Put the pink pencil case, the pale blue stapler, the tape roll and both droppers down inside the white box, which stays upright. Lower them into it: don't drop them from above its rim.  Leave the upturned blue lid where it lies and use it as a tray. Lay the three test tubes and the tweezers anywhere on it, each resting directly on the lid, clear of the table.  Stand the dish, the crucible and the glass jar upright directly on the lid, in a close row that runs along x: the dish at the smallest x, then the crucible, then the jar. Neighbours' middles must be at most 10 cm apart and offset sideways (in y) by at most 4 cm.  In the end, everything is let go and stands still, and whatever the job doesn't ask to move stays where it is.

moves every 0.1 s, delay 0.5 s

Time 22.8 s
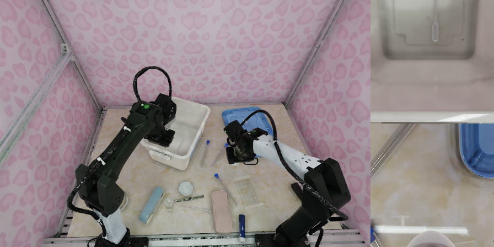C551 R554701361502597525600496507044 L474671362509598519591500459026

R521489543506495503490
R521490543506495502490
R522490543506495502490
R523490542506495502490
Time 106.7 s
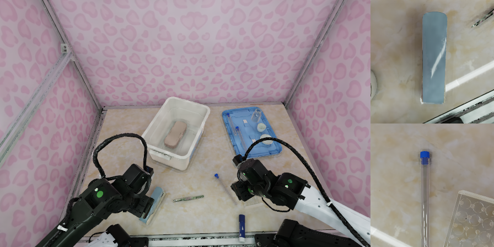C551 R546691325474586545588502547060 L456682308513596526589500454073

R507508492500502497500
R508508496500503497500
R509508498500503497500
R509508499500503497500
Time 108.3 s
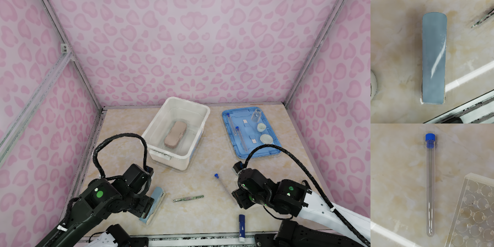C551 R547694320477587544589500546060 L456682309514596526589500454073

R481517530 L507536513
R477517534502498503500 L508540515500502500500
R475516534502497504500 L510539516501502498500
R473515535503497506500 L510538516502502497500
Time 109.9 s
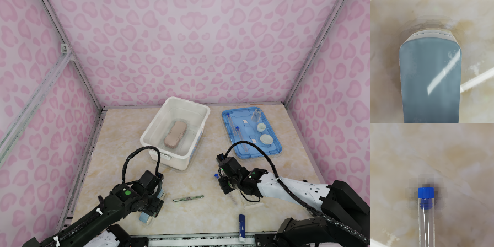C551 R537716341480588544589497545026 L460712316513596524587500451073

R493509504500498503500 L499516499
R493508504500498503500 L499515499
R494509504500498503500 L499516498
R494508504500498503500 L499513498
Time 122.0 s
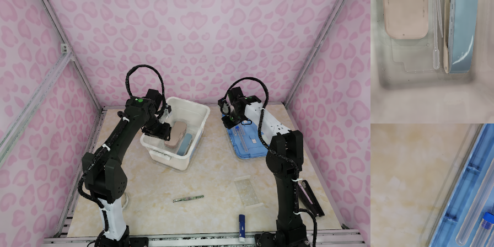C551 R548699404487594533583492556026 L470676373523596517589486457054

R478484452497483495500 L471502466499501503500
R481485451497483495500 L473504467500502503500
R482484451498483495500 L474506468500502503500
R482484452498483495500 L474508468501502503500
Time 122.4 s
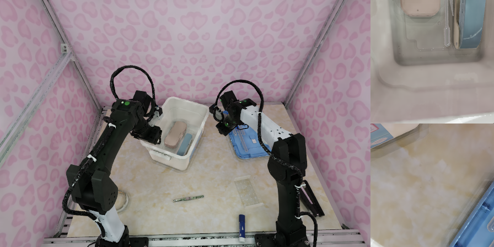C551 R539696393485595528572491569026 L461672365521596517589489456054

R482485451498483495500 L474508471501501503500
R483486451498483495500 L475509472501501503500
R485488451497483494500 L475510473502501503500
R486489451498483494500 L476512472501502503500
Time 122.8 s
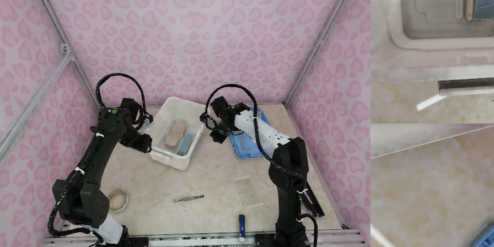C551 R530694380484596522559491580026 L452674356519597515590490457054

R487490452498483494500 L476513471501502503500
R488491450498483494500 L476513472501502503500
R488491452498483494500 L477514472501502503500
R488492452498483494500 L477514472501502503500
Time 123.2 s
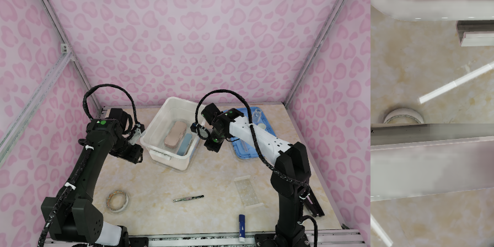C551 R522692367484597517544492589026 L444677347517598515590491458054

R488495452497483493500 L478514471501502503500
R489498453497483492500 L478515471501502503500
R490503454497483492500 L479516471501503503500
R490507456497483491500 L480516471500503503500
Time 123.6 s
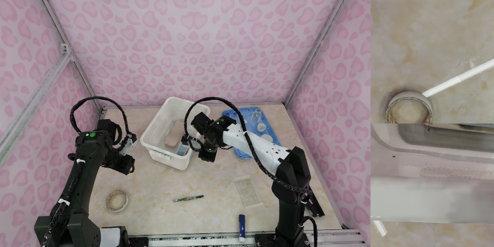C551 R514692355485598512528492596026 L436681338515598514591492458054

R497506469497488492500 L488512479500503502500
R498511473496489491500 L489511481500503502500
R499514476496490491500 L490511482500503502500
R496516476496490491500 L489512480500502502500
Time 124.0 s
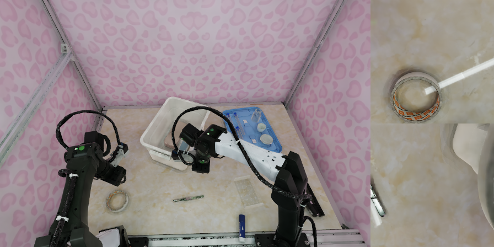C551 R506692342487599508510493599026 L429685329513598515591495460054

R497510480497491493500 L493509484500502502500
R498507482498492493500 L495508487500503502500
R499504486498493494500 L496508488499503502500
R499504486498493494500 L495509487
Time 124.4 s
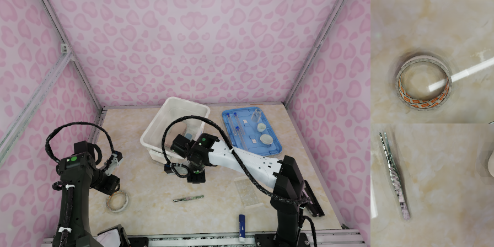C551 R502694334490599505499495600026 L424688324511598516591496460054

R500505486498494494500 L496509488
R502505487498494494500 L497508488
R502505488498494494500 L497508489
R502504488498494494500 L497507489
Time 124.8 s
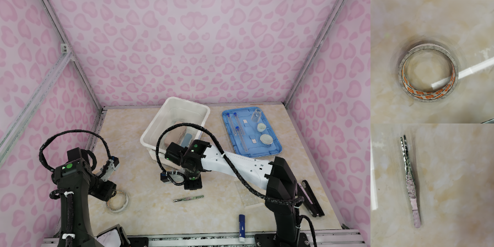C551 R499697329492600503492497600026 L421690320509598516591498459054

R501504487498494494500 L498507489499500501500
R503503489499495495500 L500506491
R505502491499496495500 L501506493
R507501494499497495500 L501505494
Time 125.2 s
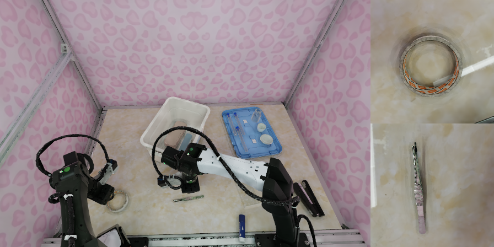C551 R497699327494600502487498599026 L419691318509598516591499459054

R508501495499498495500 L501505494
R508501495499498495500 L501505494
R507501495499498495500 L502505494
R506501495499498496500 L502504495
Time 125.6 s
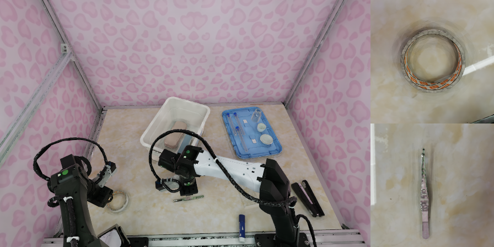C551 R495699325495600501484498599026 L418692317508598517591500459054

R504500496499498497500 L501502497
R503500498
hold
hold
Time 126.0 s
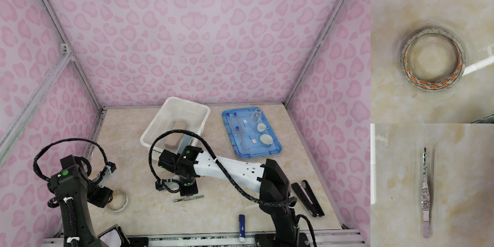C551 R496699325496600501484499599026 L418693316508598516591499459054

hold
hold
hold
R499507501500501500513 L506508501500500500484
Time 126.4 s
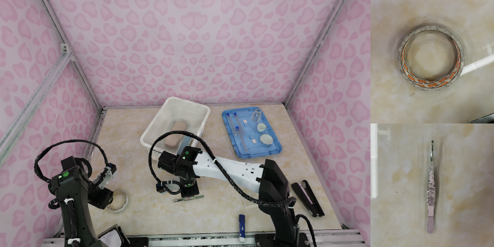C551 R497700324499600500482500598026 L419693316508598516591500459054

R498513501500501500513 L512516502500500500484
R498523501500500500507 L518525504500500500491
R498531500 L520528508
R499537500 L519530511502497500500
R497538501 L517531513503495501500
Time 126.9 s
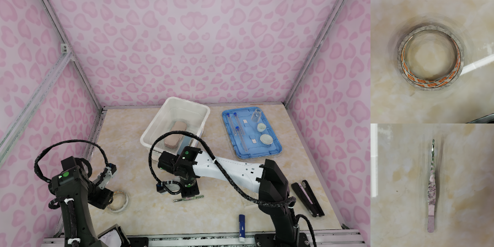C551 R497700323499600500482500598031 L419693315508599515591499459047

R496527501 L510520513504495501500
R496524502 L506519513505494501500
R496521502502501502500 L503517514505495501500
R498523501 L504521511504496501500
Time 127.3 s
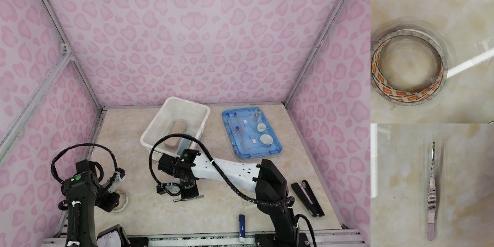C551 R497706323501600499482501598038 L426703314509599511589497454039

R500519500 L503513510503497501500
R500518500 L501511510503497501500
R500515499 L499510509503498501500
R500515499 L500512507
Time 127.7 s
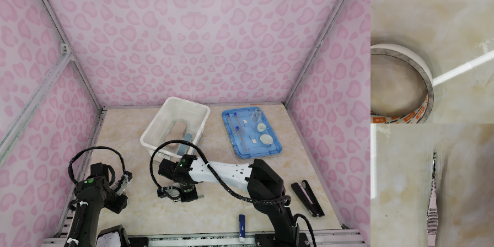C551 R496713324500600500481500598038 L430711315509599512590497456039

R502515499 L500511505
R502515498 L500509507
R502514498 L500508507
R502514498 L500509506
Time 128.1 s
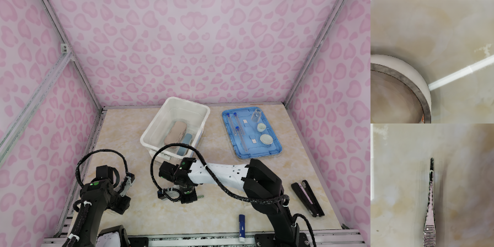C551 R496718324499600500481500598038 L430716316508599514590499457039

R502513499 L500508505
R503511498 L500505505
R503508498 L500502505
R503507498 L500500505
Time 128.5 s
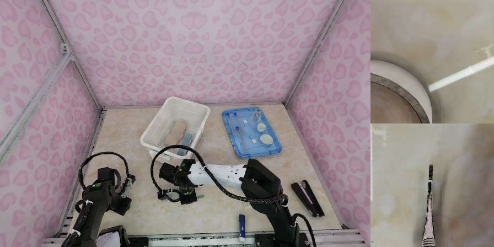C551 R496720324499600500481499598038 L430720316508599514591499458039

R503506498 L500500504
R503506498 L501501503
R503505498 L501501503
R502503499 L501500503
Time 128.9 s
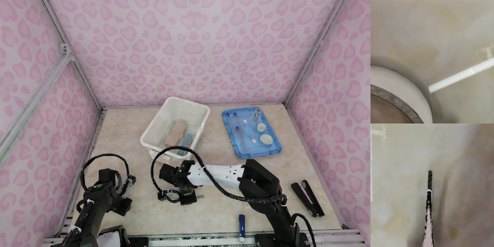C551 R496722324499600501481499598038 L430722317508599514591499458039

hold
hold
hold
hold
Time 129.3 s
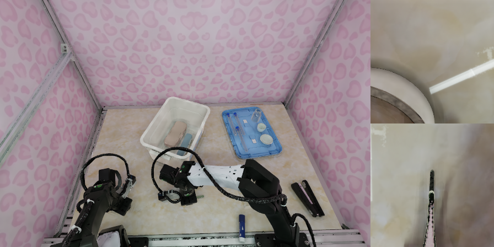C551 R496723324500600500481500598038 L430722317508599515591499458039

R500500500500500500462 L500500500500500500462
R500500500500500500462 L500500500500500500462
R500500500500500500485 L500500500500500500485
R500500500500500500491 L500500499500500499494
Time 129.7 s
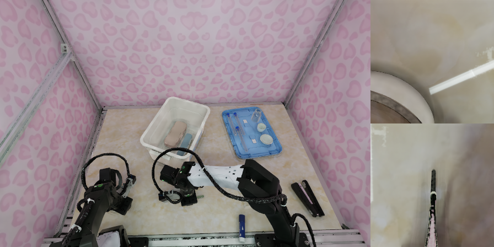C551 R497724324500600500482499598038 L430722318507599515591499458039

R500500500499500500491 L500500499500500500494
R500500500500500500491 L500500499500500500494
hold
hold
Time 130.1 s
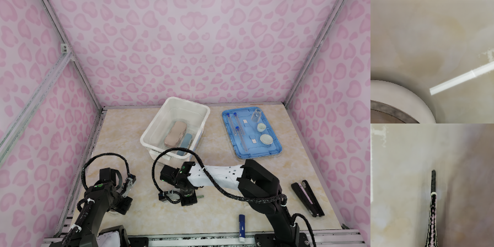C551 R497724324500600501482499598010 L430722318507599515591500459008

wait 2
R502483500 L501483500
R503467500 L502467501
R515454504500505501491 L506448513501501500494
R524442509501509503491 L511437524503502500494
R529444512502511505491 L515444525501502499494
R531452513502512504491 L515455521499501499494
R532467510500512502491 L513464517498500499494
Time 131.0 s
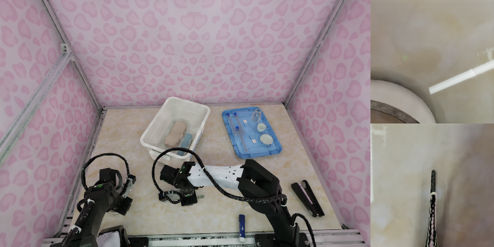C551 R498723323501600500482501598010 L431719317507599514591499459008

R532477508499511500491 L513465520499500500494
R533479509500512501491 L514463524502500500494
R530477510501511502491 L513466524
R530475512501512503491 L513467525502500501494
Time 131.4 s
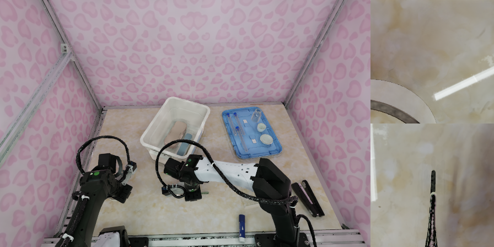C551 R503710326498600502490498600010 L435701326509598519589501454008

R531475514502513503491 L514467526502500501494
R528480512501512502491 L512472523
R531482514501514502491 L513471524503500501494
R533482517501515502491 L514471525503501501494
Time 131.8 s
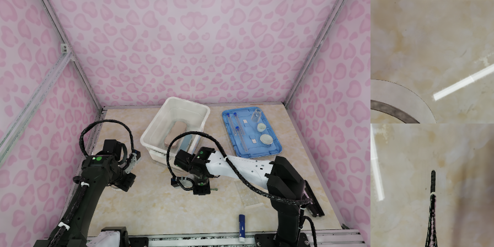C551 R513707329500600501501499600010 L440691333510598520588501452008

R527484513501512502491 L511477521503501501494
R527484518501513502491 L513478523503501501494
R528485520501515502491 L516478523503501501494
R532486525501517502491 L523476531503502501494
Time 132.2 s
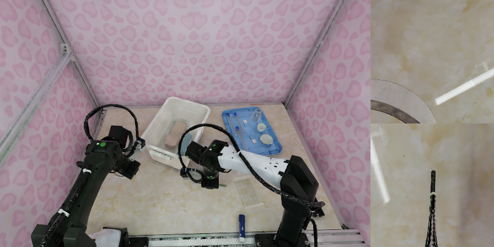C551 R521703333499600501514499599010 L444683340510597521587501450008

R535486530501520502491 L526477534504502500494
R532486531501520502491 L527482534503501500494
R529486532501519502491 L527486533503501501494
R527487535502519502491 L529489534503501501494
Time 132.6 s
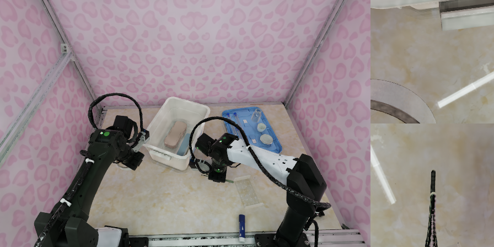C551 R529702339500600501527499596010 L449676346510597522585503448008

R527492535500519501491 L530491534503501500494
R528496533499519501491 L530495534503501500494
R528496533499519501491 L530497534503501500494
R529495533500519501491 L530502533502502500494
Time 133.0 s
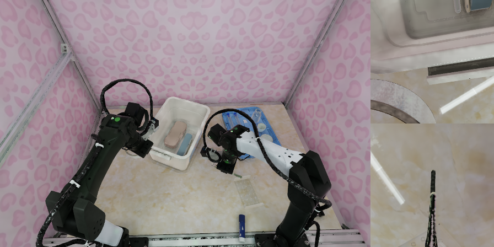C551 R541700348500600501547499588010 L458671357512597523583503444008

R528494534500519501491 L530506533
R528495533501520501491 L529512531502501499494
R529496533500520501491 L528516530502501499494
R530497532500520501491 L526519532503501498494
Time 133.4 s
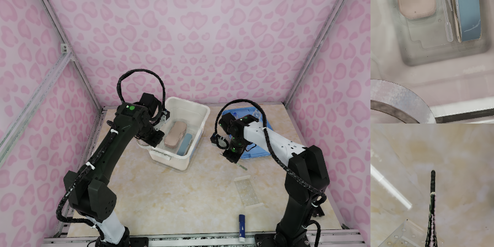C551 R550700359500600501564499577010 L468671366513596523581503441008

R530497533500520501491 L526520536504501497494
R530499531501520501491 L524522537504501497494
R530500530501520501491 L523524538504501496494
R530502530501520501491 L521526537504502496494
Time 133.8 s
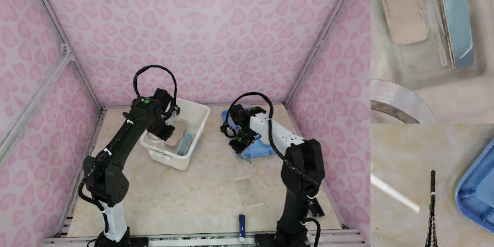C551 R559701370500600501578499562010 L477676374513597520579502439008

R530504531501520501491 L519527536504502495494
R529509530500519501491 L514528535504502496494
R528512528500519501491 L510528535505502496494
R519508518500513501491 L508517528505502496494
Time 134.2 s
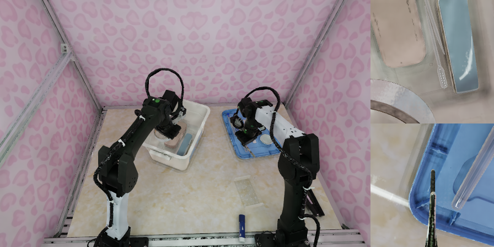C551 R568703381501600501589499545010 L482686382513597519578502438008

R514510513500511501491 L505514524506501496494
R511511512500509501491 L504513521506501497494
R510512515501508501491 L504516519505501497494
R508509512502506501491 L504515514503501498494
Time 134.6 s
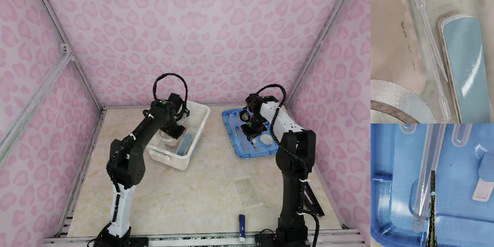C551 R577707391501600502596499527010 L486698389514598517578499437008

R507508509502504501491 L503518512
R506505508503503501491 L503517510
R504508506502502501491 L502517509
R504511504 L502516509
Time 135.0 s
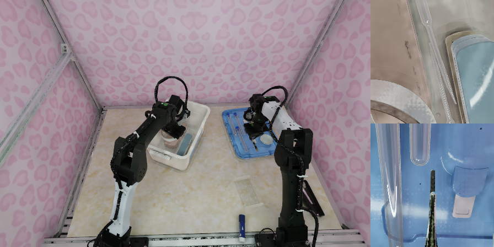C551 R580712394501600499598500518010 L486701393516597520578500437008

R504512503 L503515509
R504512503 L503514509
R504511504 L502514508
R504510503 L502514508
